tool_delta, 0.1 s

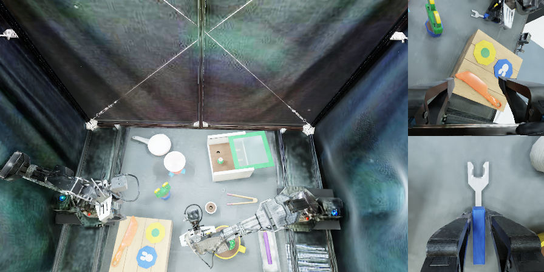R -12 1205 102, -8 93 35, 96 -1 26, 15. L -288 965 155, 49 85 -18, 33 -37 -87, 65. Camera 1220, 2 90 43, 100 -2 0

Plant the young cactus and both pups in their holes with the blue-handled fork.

R517501462501499501485 L500500500500500500501
